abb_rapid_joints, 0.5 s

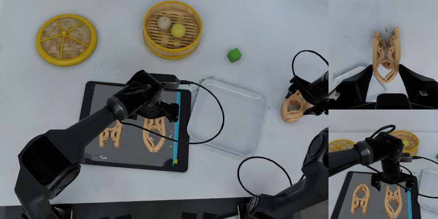R joints -29 102 -79 5 67 19, 323 -454 77, 2 6 -100, -74 -67 -6, 68. L joints -47 109 -89 -1 69 -38, 280 8 87, 1 -8 -100, 12 99 -8, 99. Camera 3 26 901, 34 -6 -94, -3 -100 5
T_ROB_R: MoveAbsJ [-29.4,102.0,-79.2,4.7,67.3,18.8], vmax, fine, tool0;
T_ROB_R: g_MoveTo 68.0;
T_ROB_L: MoveAbsJ [-46.7,109.4,-89.2,-0.5,68.8,-38.0], vmax, fine, tool0;
T_ROB_L: g_MoveTo 99.0;

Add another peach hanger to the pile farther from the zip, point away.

T_ROB_R: MoveAbsJ [-24.0,93.5,-71.0,14.9,70.3,30.6], vmax, fine, tool0;
T_ROB_R: g_MoveTo 61.8;
T_ROB_L: MoveAbsJ [-42.5,99.1,-84.6,-8.9,65.3,-22.8], vmax, fine, tool0;
T_ROB_L: g_MoveTo 99.6;
